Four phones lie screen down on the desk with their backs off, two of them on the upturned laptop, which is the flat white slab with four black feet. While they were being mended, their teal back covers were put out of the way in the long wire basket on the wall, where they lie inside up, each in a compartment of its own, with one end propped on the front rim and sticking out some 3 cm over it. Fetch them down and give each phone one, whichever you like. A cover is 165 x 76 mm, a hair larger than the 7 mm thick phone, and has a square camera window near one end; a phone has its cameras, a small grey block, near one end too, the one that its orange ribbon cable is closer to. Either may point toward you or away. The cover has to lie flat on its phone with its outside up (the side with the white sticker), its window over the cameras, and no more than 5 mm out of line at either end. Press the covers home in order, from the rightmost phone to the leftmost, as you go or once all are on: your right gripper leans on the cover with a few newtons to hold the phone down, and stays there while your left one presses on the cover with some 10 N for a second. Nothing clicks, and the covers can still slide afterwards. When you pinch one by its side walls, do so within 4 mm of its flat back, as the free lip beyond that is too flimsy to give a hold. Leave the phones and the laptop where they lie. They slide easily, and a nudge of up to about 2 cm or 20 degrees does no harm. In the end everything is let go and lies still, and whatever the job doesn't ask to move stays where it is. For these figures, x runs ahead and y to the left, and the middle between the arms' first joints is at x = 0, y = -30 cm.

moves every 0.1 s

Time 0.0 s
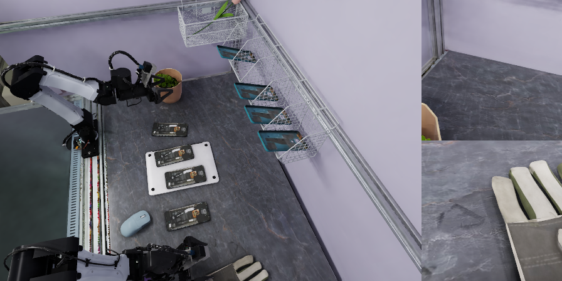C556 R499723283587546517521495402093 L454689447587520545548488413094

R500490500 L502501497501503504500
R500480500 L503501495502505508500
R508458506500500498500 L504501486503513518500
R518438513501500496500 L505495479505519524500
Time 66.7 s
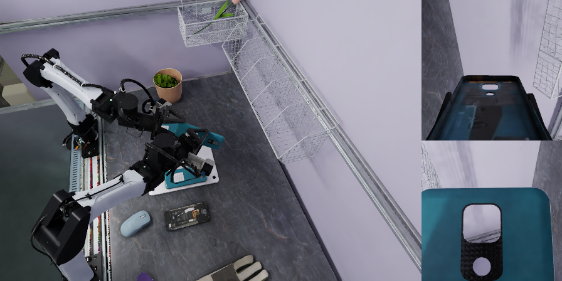C556 R494681374567524570470595496075 L475675377596529497529404505093

L499503500
L499504499
R499500499 L492503499
R499500498 L485501500500501502500
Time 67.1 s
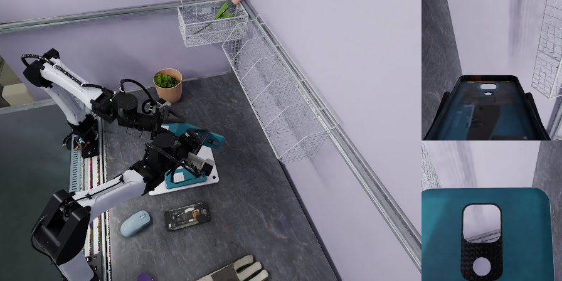C556 R494681374567524570470595496075 L475675377596528497529404505093

R498502489499500500490 L473499505504502503500
R496503480497500499490 L464496510507502504500
R489512466486499497490 L466502522519505508500
R486515454477499494490 L474509532530508511500
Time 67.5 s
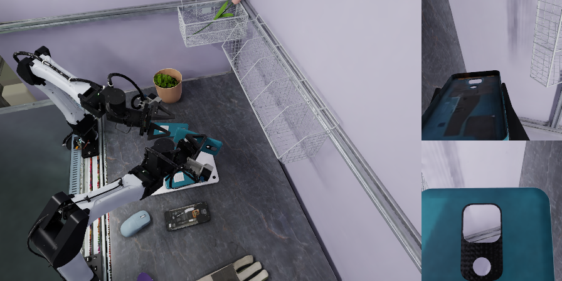C556 R492687370566529569470595489075 L466670379596529496529404497093

R481521447466497491490 L482520541542513515500
R478530445457495489490 L486529546548517519500
R475542441449492489490 L482530544550523521500
R473549437444490490490 L478525539550528522500
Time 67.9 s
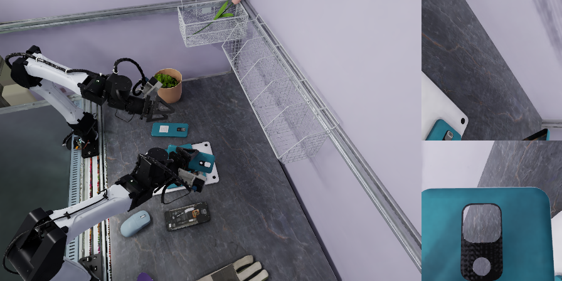C556 R486694355566546560482587453075 L463677397589545503541421454093

R471548435444487491490 L473517535546532520500
R469544434446486493490 L469513531543534519500
R467541431446483494490 L462513529541538519500
R465539427445481495490 L456513526540541520500
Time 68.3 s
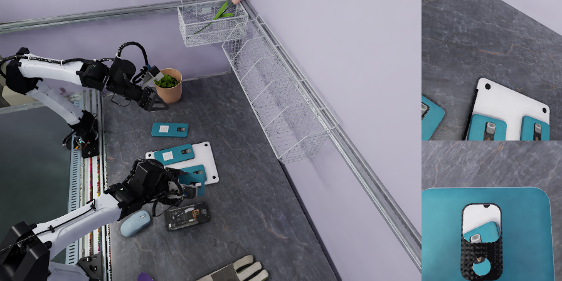C556 R478706338563566541498554416075 L455680412580560504536457417093

R465538426446479497490 L449510522538545518500
R466538427448479499490 L445509516535548517500
R477538440458482500490 L448506507528545514500
R487539452467487501490 L455504498522541511500
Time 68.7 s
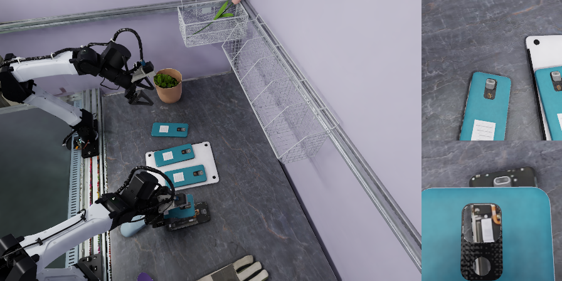C556 R469717322557579522518514403075 L441681423570571500507492401093

R496533468479492500490 L468503490513532507500
R503527479487496500490 L478502488506523505500
R504517487492498499490 L487500487501515503500
R503508491495500499490 L492498489499509501500
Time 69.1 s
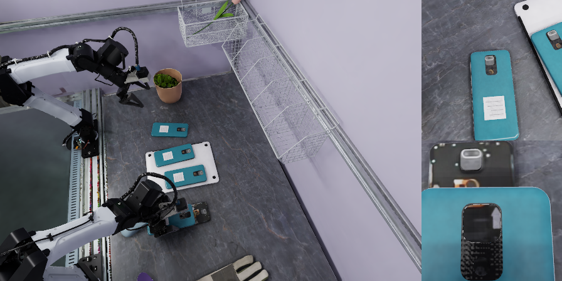C556 R469724317555582515523502403075 L436683422566575494488502401093

R501503493497501499490 L495497491498505500500
R500503492497501499490 L495497492497504500500
R499503491497501500490 L495497493496503500500
R499504491497502500490 L496496494497502500500
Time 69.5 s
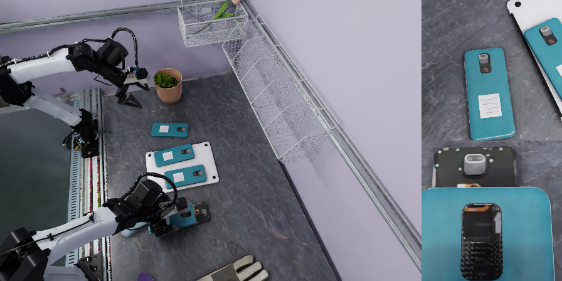C556 R470724317556581516524502403075 L435683421565576490484501401093

R498504491497502500490 L498496496
R498503493 L499497498
R499501495
R499500497
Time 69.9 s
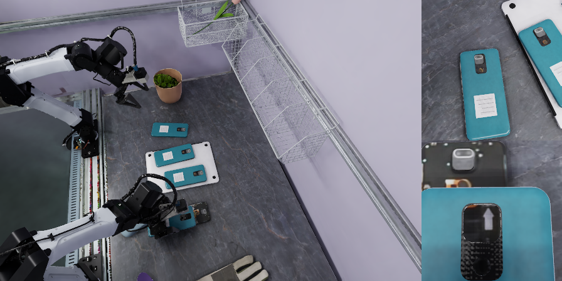C556 R470725316557581513523500403075 L434682420565575489483500401093

R499499498
hold
hold
hold
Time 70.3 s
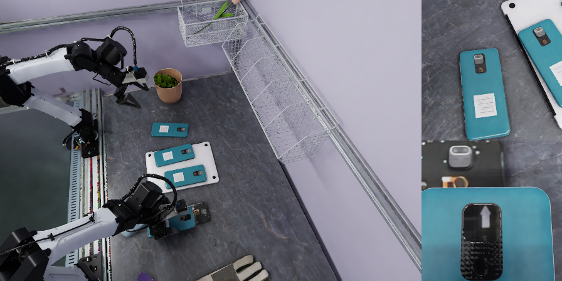C556 R469725315556582512523499403075 L434682420565575489483500401093

hold
hold
hold
hold
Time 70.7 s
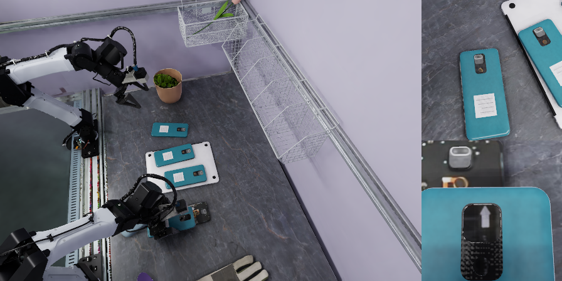C556 R469725315557582513523499403075 L434682420565575489483500401093

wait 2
R503501503
R506501505
R516503511501499501490
R524505517
R531506524502497501490
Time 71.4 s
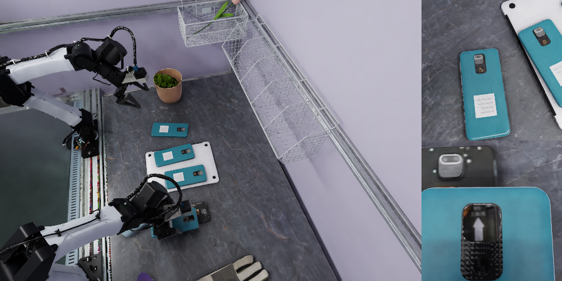C556 R473727315555583510521498402075 L434682420565575489483500401093

R532504528503496500490
R527504526504495499490
R522506524504495499490
R514508518503495499490
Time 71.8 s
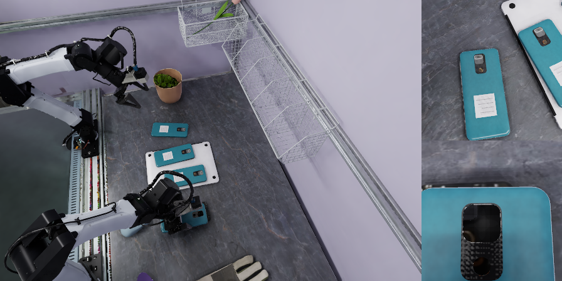C556 R480729320555583512522499402075 L434682420565575489483500401093

R510509515502496499490
R507506513502496499490
R506505512502497499490
R505504510502497500490
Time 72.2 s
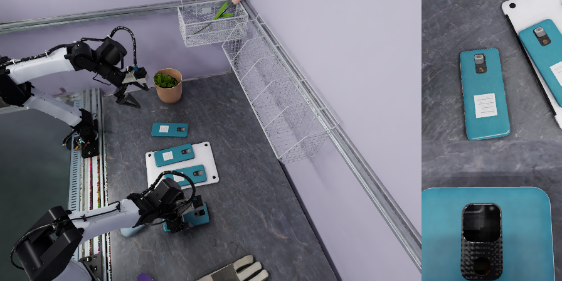C556 R481730321555582513523500403075 L434682420565575489483500401093

R504504509502497500490
R504503509502497500490
R503503509
R503503508
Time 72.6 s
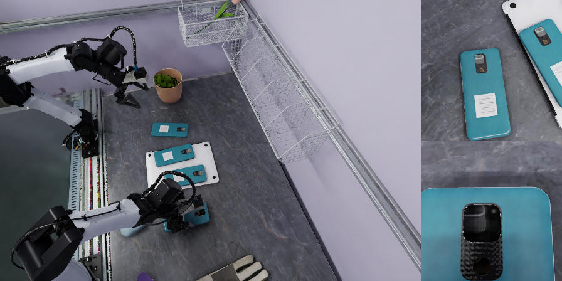C556 R482730321555582514523500403075 L434682420565575489483500401093

R502504508
R502503507
R502501506
R502498504
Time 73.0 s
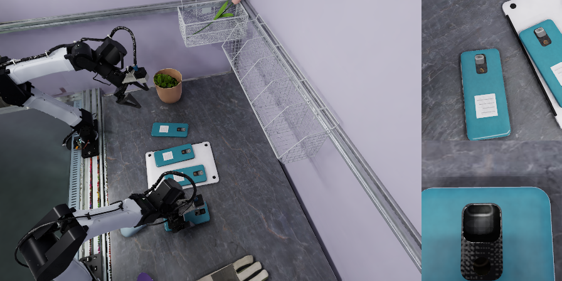C556 R482732323554583515525501403075 L435682420565575489483500401093

R502497503
R502498502
hold
hold
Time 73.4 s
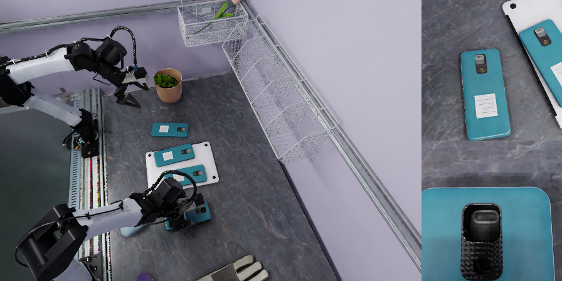C556 R483731323555582516525502403075 L435682420565575489483500401093

hold
hold
R499501499499501500518 L503501498498500500500
R499501499499501500518 L506501496497500501500
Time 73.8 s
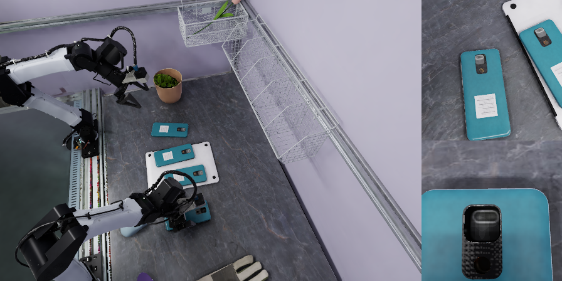C556 R483731323555582516525502403085 L435682420565575489484499401093

R499499499499500500513 L519501486492498502460
R500498498 L531501478487497504460
R500485498 L545504463480495506460
R499472498 L553507456476491509460
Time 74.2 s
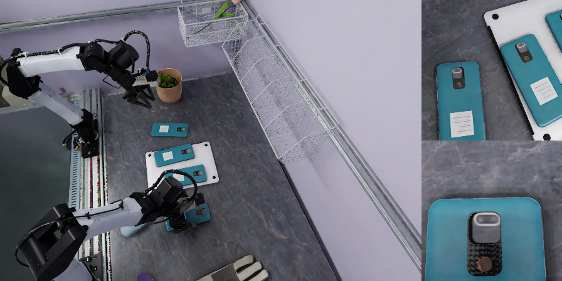C556 R483730324555582516525502403092 L445683412560577479485485402034

R499462498502500505500 L554511446475489511460
R498456496505500510500 L552513442475488512476
R497470493510501521500 L544515441477487512494
R493488489514501531500 L539516442479487512500
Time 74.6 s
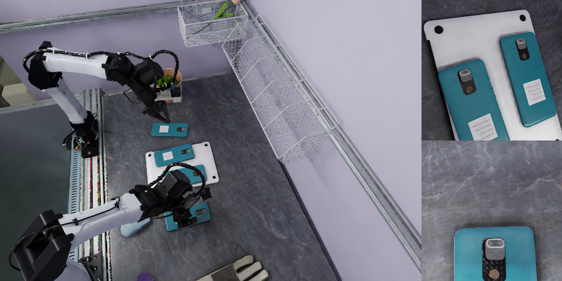C556 R488717325549584522523512403092 L461689393552578466496462407000

R486501488519502540460 L533520438480487514500
R481507491524502547460 L530522434481488515500
R477505496527502546460 L524527431482488516500
R476498500530503543460 L519529430484488516500
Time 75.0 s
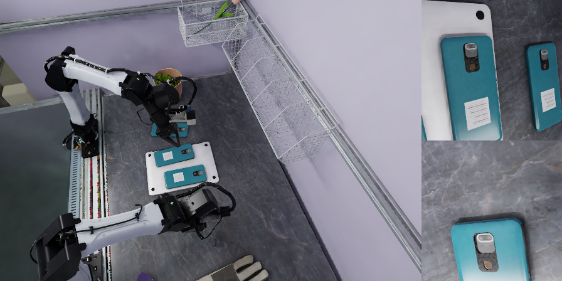C556 R491716319520590539507539408033 L471697371543579456511447416000

R474499504524501533460 L513531431486489516500
R477503507518500525476 L510530433487489516500
R479511508511499516494 L504533433488489516500
R483518508507499511500 L500535432489489517500
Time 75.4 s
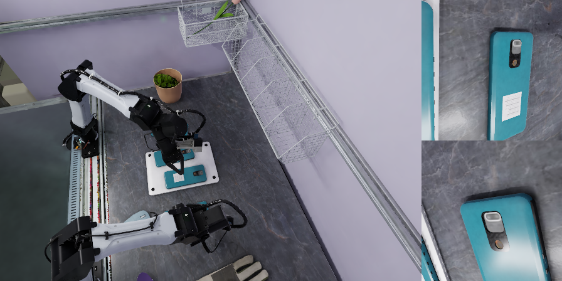C556 R489718319504585552496553415000 L473706351535579450524441423000

R486522505505499507500 L494539432491490517500
R487527503503499506500 L491541433492490517500
R489525502502500506500 L489541447494491515500
R491520503502500504500 L490540460495492513500
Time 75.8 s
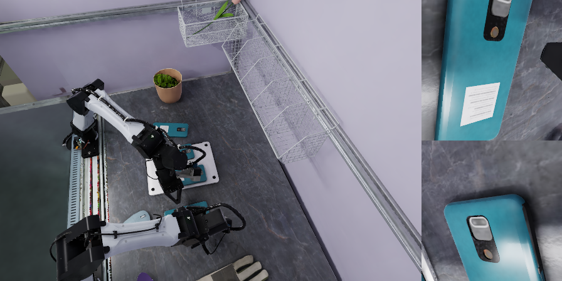C556 R487724320501584554495554416000 L470718328526580445539440430000

R492512502502500504500 L495532478497494509500
R490509502502500504500 L498525488498496505500
R490507501502499505500 L501516496499497502500
R488507501502499505500 L499510498
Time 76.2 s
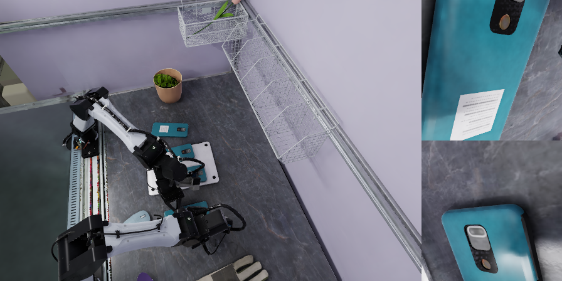C556 R488725320502584555496555417000 L470724322524579443545439435000

R488507501501499505500 L497511501
R488506501501499505500 L495513502502500503500
R489505500501500505500 L494514503503500503500
R492503500501500504500 L493514503503500504500
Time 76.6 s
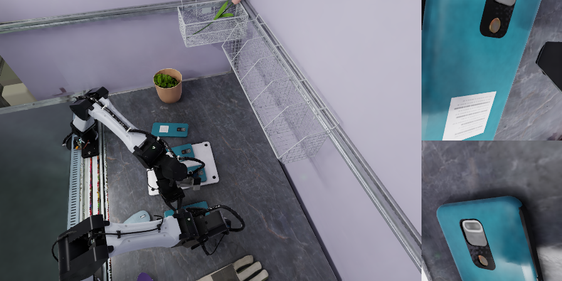C556 R487727320500583556495556417000 L470724321525578443545438436000

R494502500 L494514504503500504500
R497501500 L494513504502500503500
R498501499 L494510503502500503500
R498501499 L496506502
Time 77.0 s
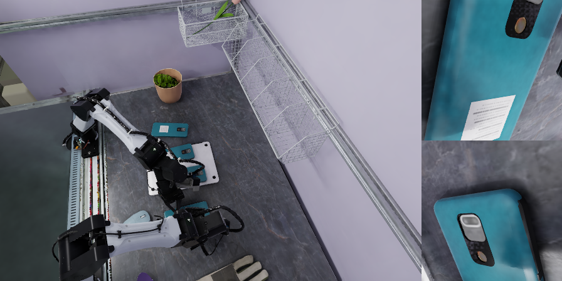C556 R486727321498583556494556418000 L469727322523580444547441435000

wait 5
L501498500
L501498499
L501498499
L501498499
L501498500
R501502500 L501498500
R501504500 L501498499
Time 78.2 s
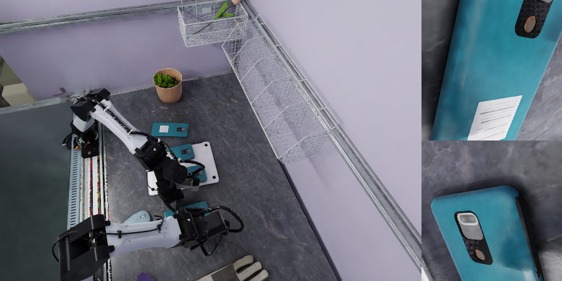C556 R485727320498583556493556417000 L469728323522580445548441434000

R500509499 L501500499
R500513498499500500500 L501502499
R499517496497500501500 L501506500
R499518494495500501500 L500511500
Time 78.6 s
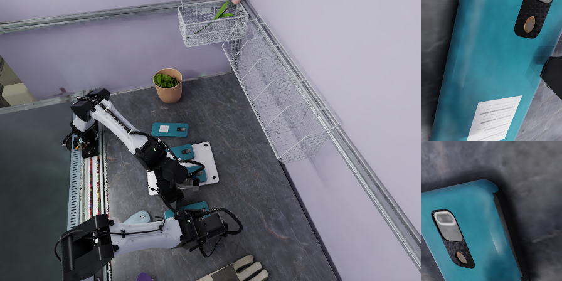C556 R483730320496583555492555417000 L469728323522580445548441434000

R498517492494501501500 L496519504503500502500
R497516490493501502500 L491528509505500505500
R496517489492501502500 L477548522512499512500
R495517489492501502500 L464565533518498518500
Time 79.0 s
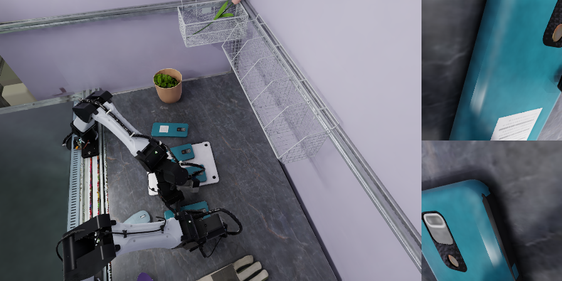C556 R483732320495583555491554417000 L468731323521581446549443434000

R495517489492501502500 L457571539521498521500
R496517488492501502500 L448583548525498525500
R496517488492501502500 L448583548526498526500
R496517488492501502500 L447583548526498526500
R496517489492501502500 L447583548526498526500
R496517489492501502500 L447583548526498526500
R496517489492501502500 L447583548526498526500
R496517488492501502500 L447583548526498526500
R496517488492501502500 L447583549526498526500
R496517489492501502500 L448583549526498526500
R496517489492501502500 L447583549526498526500
R496517489492501502500 L447583548526498526500
R496517488492501502500 L450579545524498524500
R496517488492501502500 L453575543523498523500
R496516489493501502500 L467554530516499516500
R497515490493501502500 L481532517509499509500
R500507494496500500500 L492508507504500503500
R504499499499500498500 L502483498498501498500
R506485502501500496500 L503470502498501497500
R509471505502500495500 L503457505498501497500
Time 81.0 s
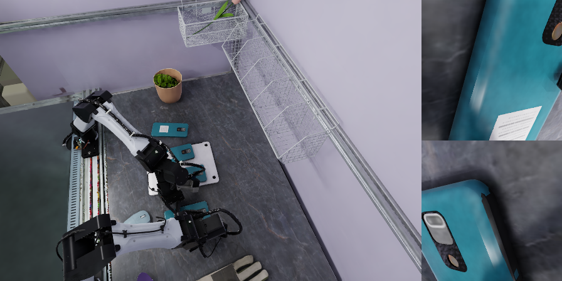C556 R483732319495583555491554417000 L468731323521582446549444433000

R510461513502500495500 L503455526499501496500
R511451521502500494500 L503455547499501495500
R510454543503499494500 L500464570500500495500
R506461560504499495500 L493479582501501497500
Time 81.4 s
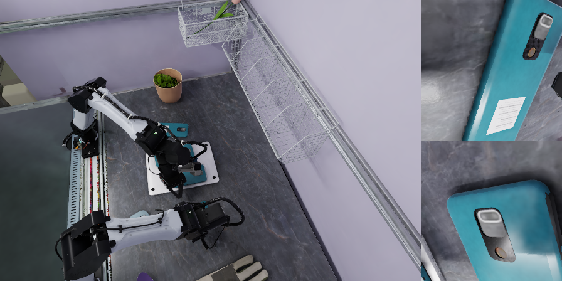C556 R485724327496584554492554416000 L471721339525581447550442435000

R500473576504499497500 L484496577501503499500
R497485584504501499500 L479503567500505498500
R497499574503503500500 L481507541499507498500
R499504563504504499500 L486506521498507496500
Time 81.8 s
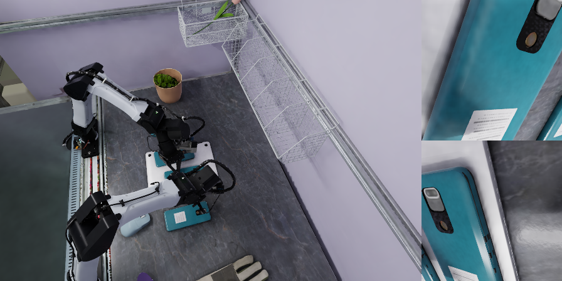C556 R479723351491583554495554416000 L467725362524584451554446435000

R506502539504505498500 L495498504497507494500
R513499524505504496500 L495494496497506494500
R516493515505504495500 L498490495497505495500
R515489512505502494500 L498489496498504495500
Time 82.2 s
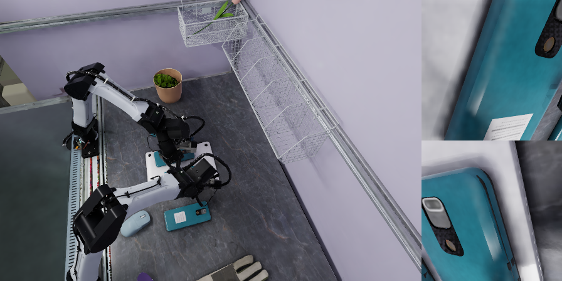C556 R478727356492583554492554416000 L466727362524583449551445434000

R513488511505501495500 L497490497498503496500
R512488509505501495500 L497490497498503496500
R511488509504500495500 L497490497498503497500
R510488509504500495500 L499492498498502497500
